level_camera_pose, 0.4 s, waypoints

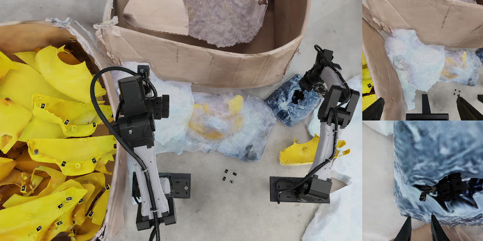R 585 1413 420, -1 100 5, -67 3 -74, 24. L -103 886 213, 3 88 48, 100 -1 -3, 92. Camera 1504, 0 99 17, 100 0 0
R646853355499600505433503426024 L474722303503588548600499497092

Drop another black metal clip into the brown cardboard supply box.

R647854354499600504432503427023
